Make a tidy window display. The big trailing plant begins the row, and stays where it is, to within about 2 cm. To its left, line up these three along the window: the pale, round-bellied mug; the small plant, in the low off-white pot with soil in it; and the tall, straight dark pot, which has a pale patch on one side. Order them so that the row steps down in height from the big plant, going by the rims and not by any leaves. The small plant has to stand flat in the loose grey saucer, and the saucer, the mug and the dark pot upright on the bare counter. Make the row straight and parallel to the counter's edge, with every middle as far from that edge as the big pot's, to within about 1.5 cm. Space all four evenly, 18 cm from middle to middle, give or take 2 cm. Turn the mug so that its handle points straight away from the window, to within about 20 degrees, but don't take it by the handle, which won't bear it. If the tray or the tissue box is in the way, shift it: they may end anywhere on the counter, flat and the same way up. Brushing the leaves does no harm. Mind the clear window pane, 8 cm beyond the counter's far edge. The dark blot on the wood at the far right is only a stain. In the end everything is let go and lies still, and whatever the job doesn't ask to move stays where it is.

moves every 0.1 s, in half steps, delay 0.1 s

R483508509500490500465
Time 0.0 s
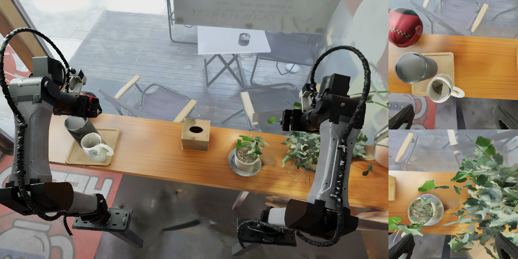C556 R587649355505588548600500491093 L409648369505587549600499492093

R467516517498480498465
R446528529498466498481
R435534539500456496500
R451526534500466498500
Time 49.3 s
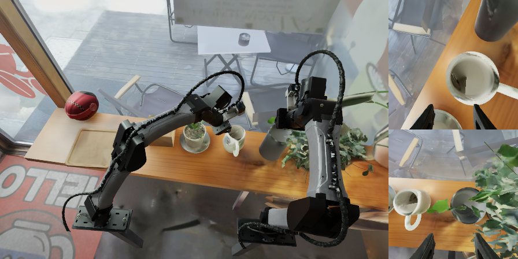C556 R581656363503586552600501493047 L534684379553581526534509406047

R491496435483498507500 L463410439509500487500
R493506458485498507500 L464446435503500494500
R494506474488498505500 L467466439
R495508486492498505500 L469468446
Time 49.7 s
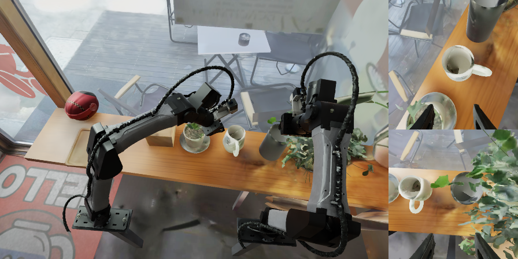C556 R580652354502588548600502493047 L526672369557577528534509406047

R495506492494500504500 L474466458504500496500
R496506496 L481464467506500496500
R496504496 L486472471506500496500
R498504498 L490478473504500496500
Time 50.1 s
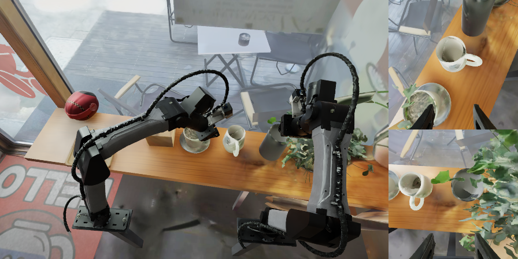C556 R580653353501589546600502493047 L522670364556578528534509407047

L490484475
L492482479504502496500
L492480479503502494500
R500504502 L492478479505502494500
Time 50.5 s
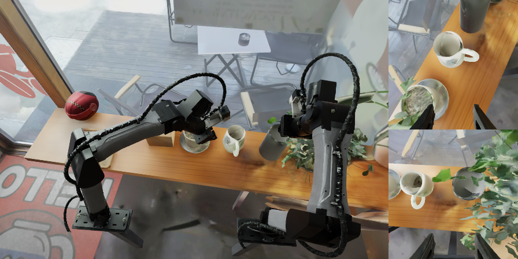C556 R579653352500589546600504493047 L519670361556578528534509407047

L494476478505502494500
L501476482505502494500
L503478488503500494500
L505480492504500496500
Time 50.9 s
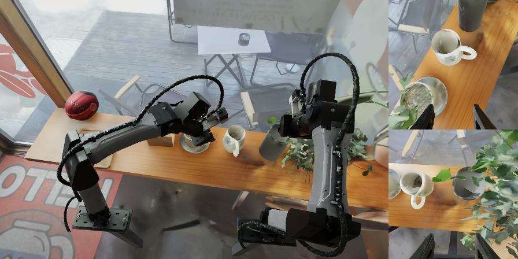C556 R579653352500589545600504493047 L518669359556578528534509406047

L503482492
L503482492
L503482492
L503482494
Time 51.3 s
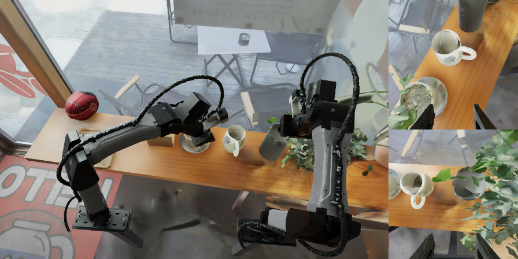C556 R579653352500589545600504493047 L518669358556577529534510407047

L502484496
L500490500
L502494500
hold
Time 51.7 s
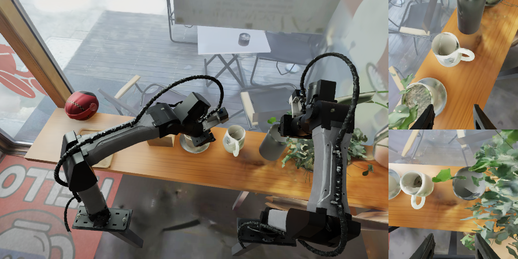C556 R579653352500589545600504493047 L518667358557576529534510407047

hold
hold
hold
hold
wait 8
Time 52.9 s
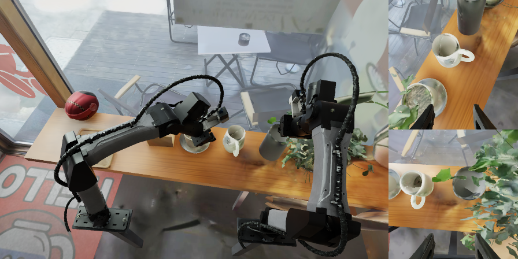C556 R579653352500589545600504493047 L518667358558576530534510407047

done
